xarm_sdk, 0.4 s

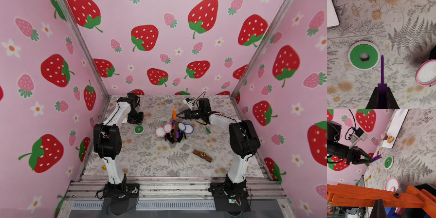R 409 -36 166, 12 96 -27, 44 -29 -85, 0. L 384 228 118, 10 -20 -98, -1 -98 20, 11. Camera -118 62 886, 63 0 -78, -1 -100 -1
right.set_servo_cartesian([409.2, -35.7, 165.9, -107.7, -26.9, 1.2])
right.set_gripper_position(0)
left.set_servo_cartesian([384.3, 228.0, 118.5, 168.4, -5.5, 0.8])
left.set_gripper_position(100)

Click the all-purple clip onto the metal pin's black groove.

right.set_servo_cartesian([409.4, -35.7, 165.7, -107.8, -26.9, 1.2])
left.set_servo_cartesian([404.4, 178.5, 125.3, 161.4, -17.7, -19.7])
left.set_gripper_position(0)
